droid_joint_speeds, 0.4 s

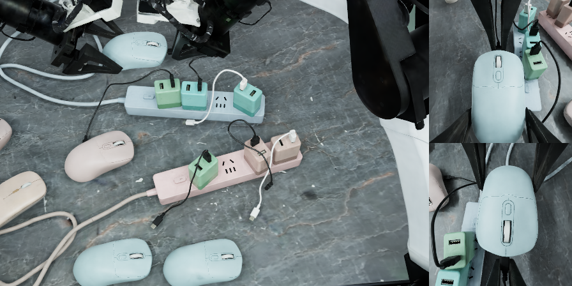R joints 26 128 103 -43 -30 -56, 421 -2 89, 6 59 -81, 100 -5 4, 8. L joints -9 134 105 -57 53 88, 433 101 84, -8 -80 -60, -99 13 -4, 64. Camera -119 -12 724, 50 -4 -87, -9 -100 0

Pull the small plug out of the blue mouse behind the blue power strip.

[0.00, 0.01, 0.02, -0.01, 0.00, 0.00, 1.00, 0.00, 0.00, 0.00, 0.00, 0.00, 0.00, 0.74]
